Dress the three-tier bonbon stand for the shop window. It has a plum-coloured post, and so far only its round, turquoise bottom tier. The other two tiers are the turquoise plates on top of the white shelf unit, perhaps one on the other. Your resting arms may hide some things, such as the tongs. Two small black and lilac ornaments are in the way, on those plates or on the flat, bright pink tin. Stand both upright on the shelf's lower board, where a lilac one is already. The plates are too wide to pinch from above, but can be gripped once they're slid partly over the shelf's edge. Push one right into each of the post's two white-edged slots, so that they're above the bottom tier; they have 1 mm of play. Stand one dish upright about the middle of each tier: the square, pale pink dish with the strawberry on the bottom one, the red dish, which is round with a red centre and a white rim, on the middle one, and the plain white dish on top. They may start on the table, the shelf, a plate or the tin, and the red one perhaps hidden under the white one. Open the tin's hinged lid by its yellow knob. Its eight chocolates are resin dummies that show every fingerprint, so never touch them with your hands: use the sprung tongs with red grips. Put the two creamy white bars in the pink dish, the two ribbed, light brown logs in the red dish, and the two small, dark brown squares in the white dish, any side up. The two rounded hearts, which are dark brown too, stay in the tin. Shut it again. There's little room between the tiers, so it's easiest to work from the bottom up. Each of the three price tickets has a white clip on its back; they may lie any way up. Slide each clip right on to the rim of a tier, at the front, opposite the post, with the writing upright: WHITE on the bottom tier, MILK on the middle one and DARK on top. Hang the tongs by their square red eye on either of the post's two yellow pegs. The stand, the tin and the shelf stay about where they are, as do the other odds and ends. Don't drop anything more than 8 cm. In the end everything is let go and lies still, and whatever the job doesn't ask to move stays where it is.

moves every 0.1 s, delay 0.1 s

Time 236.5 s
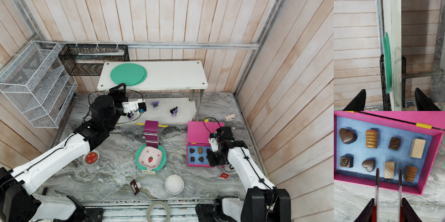C551 R558706335496598521599501514039 L455632384516512598496599489069

R500514497
R500514497498501500500
R500514496
R500512496
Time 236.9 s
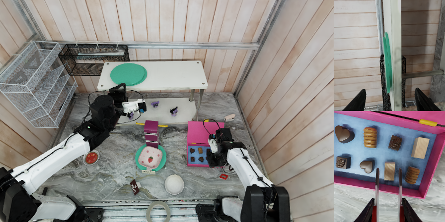C551 R558708335496598520599501514039 L455632384516512598496599489069

R500509496
R500507497
R500506498499501500494
R500506497499501500494
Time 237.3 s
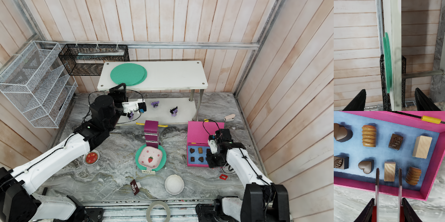C551 R558709335496598520599501514037 L455632384516512598496599489069

R500506497499501500488
R500505497499501500488
R500503498499500500488
R500503498499500500488
